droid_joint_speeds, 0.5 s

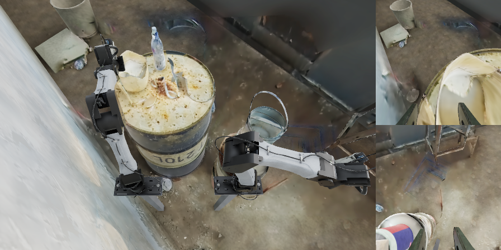R joints -100 67 55 -41 -27 -25, 23 -530 1062, 36 -60 -72, -90 -43 -9, 34. L joints 15 119 96 -12 5 5, 580 357 1046, 81 13 -57, 14 -99 -3, 49. Camera -195 -5 1842, 46 0 -89, -1 -100 -1

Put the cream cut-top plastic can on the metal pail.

[-0.12, 0.22, 0.07, 0.06, -0.09, -0.11, 0.62, 0.00, 0.04, 0.01, 0.03, -0.01, 0.00, 0.46]
